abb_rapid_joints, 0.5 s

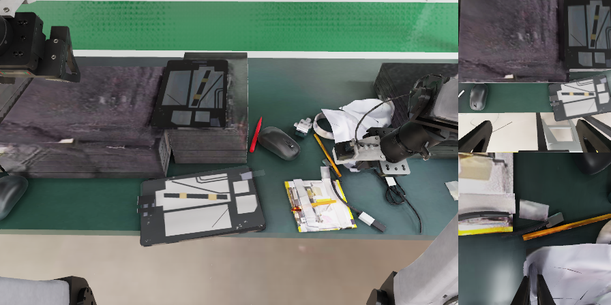R joints -20 102 61 -38 -19 -117, 341 -293 39, 27 25 -93, 95 10 31, 9. L joints 12 75 100 -85 8 10, 272 272 325, 50 -2 -87, 0 -100 2, 92. Camera -76 -1 567, 65 1 -76, 2 -100 0
T_ROB_R: MoveAbsJ [-20.0,101.5,61.0,-38.3,-18.5,-116.5], vmax, fine, tool0;
T_ROB_R: g_MoveTo 9.0;
T_ROB_L: MoveAbsJ [12.1,75.5,99.8,-84.6,7.6,10.3], vmax, fine, tool0;
T_ROB_L: g_MoveTo 92.0;

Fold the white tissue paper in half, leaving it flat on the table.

T_ROB_R: MoveAbsJ [-16.3,97.3,51.8,-25.2,-8.0,-116.0], vmax, fine, tool0;
T_ROB_R: g_MoveTo 30.6;
